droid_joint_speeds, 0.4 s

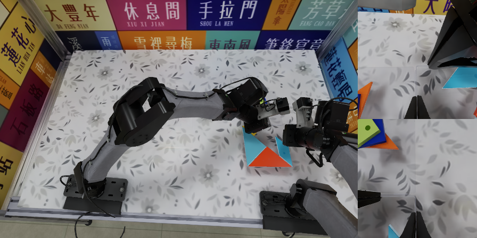R joints -8 53 23 -31 -10 -7, 223 -304 57, 49 12 -86, 6 -99 -10, 2. L joints -60 133 97 -6 22 15, 249 -242 59, 2 -77 -64, -100 -6 4, 2. Camera -92 1 726, 45 8 -89, 9 -99 -4

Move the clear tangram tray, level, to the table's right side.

[-0.02, 0.09, -0.13, 0.23, -0.01, 0.00, 1.00, -0.01, 0.08, -0.04, 0.11, 0.00, -0.01, 1.00]
